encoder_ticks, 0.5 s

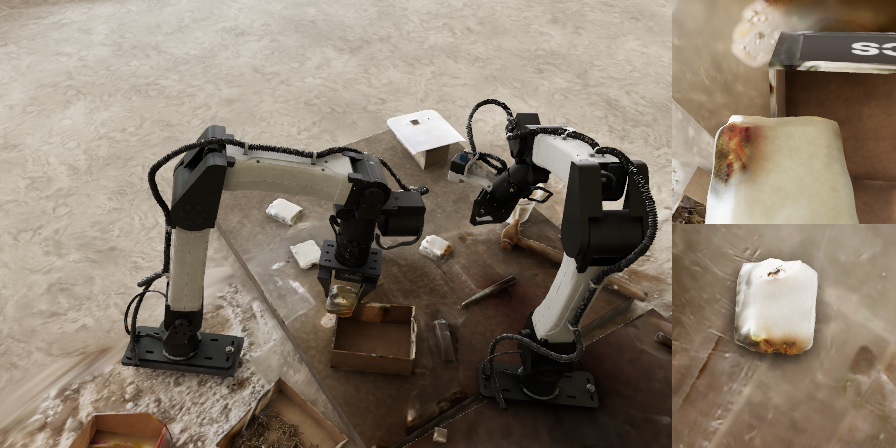R joints 8 86 65 -54 -21 -54, 300 -215 127, 19 39 -90, 91 -42 0, 22. L joints -74 103 87 -82 4 -74, 70 30 126, -10 12 -99, 0 -99 -12, 52. Camera -579 -34 919, 72 9 -69, 12 -99 0
2142,3029,2784,1437,1806,1430,22,1204,3222,3039,1116,2091,1206,52

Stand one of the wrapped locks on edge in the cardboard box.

2140,3027,2785,1456,1775,1440,23,1202,3220,3070,1143,2125,1204,30
